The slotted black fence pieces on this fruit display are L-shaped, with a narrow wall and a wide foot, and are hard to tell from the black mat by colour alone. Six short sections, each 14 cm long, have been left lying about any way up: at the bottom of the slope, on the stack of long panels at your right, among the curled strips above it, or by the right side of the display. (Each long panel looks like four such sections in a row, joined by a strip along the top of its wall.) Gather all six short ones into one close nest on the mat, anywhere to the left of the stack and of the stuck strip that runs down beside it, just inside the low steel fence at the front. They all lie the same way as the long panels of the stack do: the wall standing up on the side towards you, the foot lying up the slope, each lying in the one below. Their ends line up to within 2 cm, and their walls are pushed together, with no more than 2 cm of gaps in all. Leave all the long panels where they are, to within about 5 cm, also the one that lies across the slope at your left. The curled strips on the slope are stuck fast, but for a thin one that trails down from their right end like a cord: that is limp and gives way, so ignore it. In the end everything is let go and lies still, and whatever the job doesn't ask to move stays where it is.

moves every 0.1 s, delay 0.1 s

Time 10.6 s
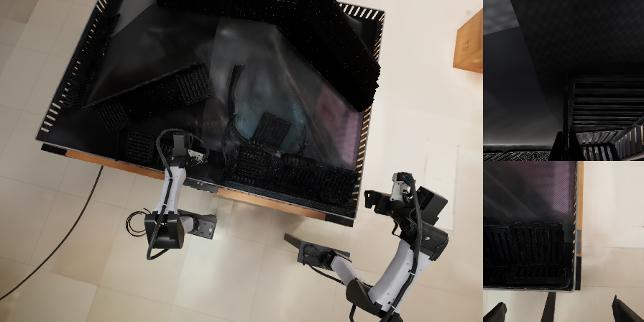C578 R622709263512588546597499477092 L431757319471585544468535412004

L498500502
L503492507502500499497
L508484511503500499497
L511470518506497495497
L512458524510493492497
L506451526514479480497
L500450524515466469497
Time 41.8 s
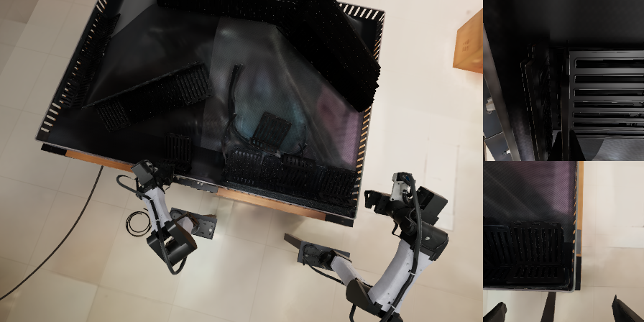C578 R622709263512588546597499477092 L424765302518579558514439578004

hold
L499501500500500501514
L499501500500500500507
L500501500
hold
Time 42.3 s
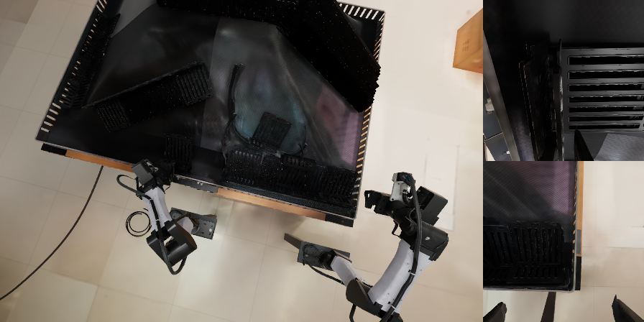C578 R622709263512588546597499477092 L424765302517579558514440578011

hold
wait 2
L498491492
L496481485
L492466478
L485451479505501504500
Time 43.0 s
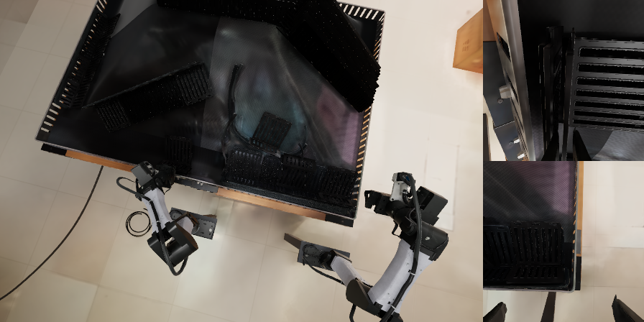C578 R622709263512588546597499477092 L425764295521582553510444582011

L485458491507503506500
L489471501508504507500
L495483503506504505500
L497487502504502503500
L496487502504501503500
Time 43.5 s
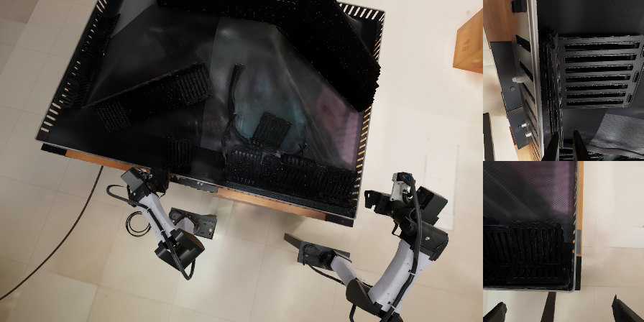C578 R622709263512588546597499477092 L422756293519581556513442580011

L496487502504501502500
L496489502503501502500
L498492502
L499497501
hold
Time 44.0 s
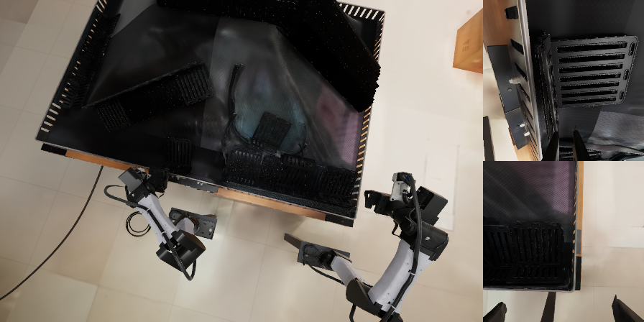C578 R622709263512588546597499477092 L422753293518579558515439578011

hold
hold
L506485497500500500533
L513471494500501500533
L532466499502502502516
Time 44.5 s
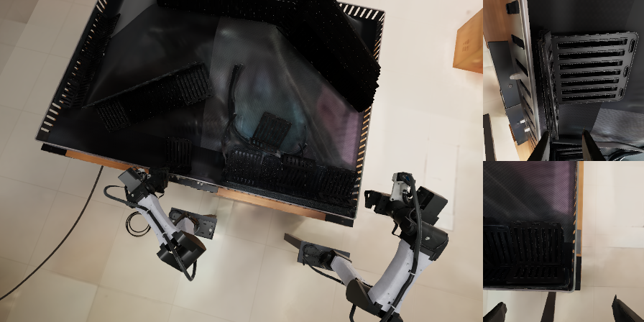C578 R622709263512588546597499477092 L423749291519580557514440579043

L549470505503503503500
L564480505500502500500
L565487504497498498500
L563491504495495498500
L559490507496492499500
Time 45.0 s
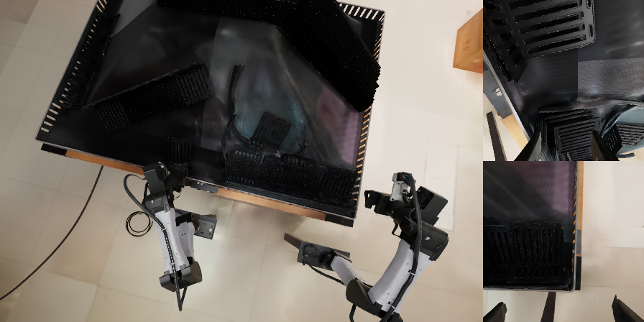C578 R622709263512588546597499477092 L452738293528577557531437571043

L556488510498490501500
L554487512499489501500
L554488514500489502500
L555489516500489502500
L558488517501490502500
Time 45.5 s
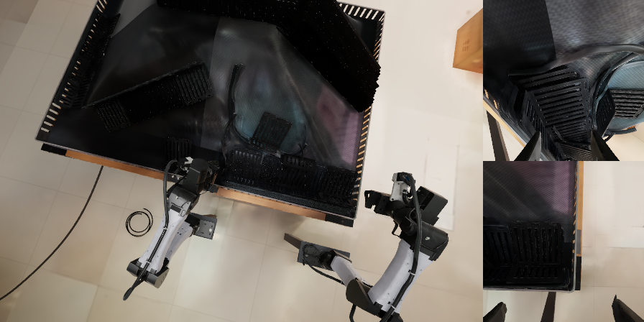C578 R622709263512588546597499477092 L482732294531579553537439570043

L560486517503492502500
L562485517504493502500
L563487516504494502500
L560492517504495501500
L555499517503495501500
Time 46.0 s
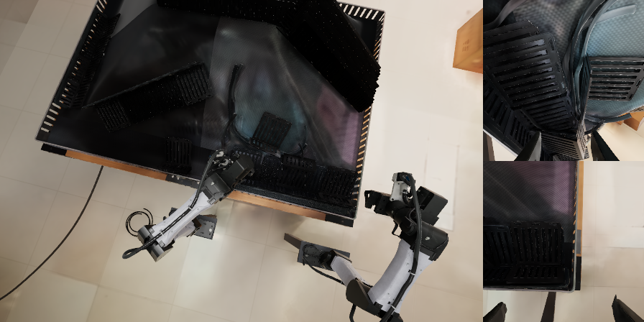C578 R622709263512588546597499477092 L511725299531578554539438568043

L540511520503496502500
L530520523503496502500
L515518516502497502500
L507511509502497502500
L502505505502497501500
